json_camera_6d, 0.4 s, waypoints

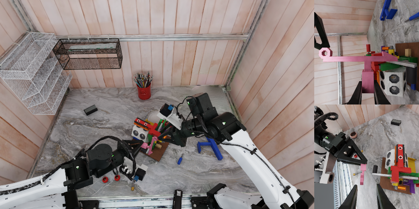R 20 112 623, -81 29 52, 28 -58 76, 28. L -69 162 678, 73 -29 62, -20 77 61, 17. Camera 858, -1 -63 -77
{"right": {"position": [0.020, 0.112, 0.623], "rotation": [-0.519, -0.762, -0.387, 0.282, -0.580, 0.764], "gripper": 0.028}, "left": {"position": [-0.069, 0.162, 0.678], "rotation": [0.654, 0.566, -0.502, -0.202, 0.770, 0.605], "gripper": 0.017}}

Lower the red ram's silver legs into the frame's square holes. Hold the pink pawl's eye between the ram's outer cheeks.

{"right": {"position": [0.022, 0.122, 0.622], "rotation": [-0.537, -0.768, -0.348, 0.277, -0.550, 0.788], "gripper": 0.027}, "left": {"position": [-0.068, 0.162, 0.677], "rotation": [0.655, 0.565, -0.502, -0.200, 0.770, 0.607], "gripper": 0.001}}
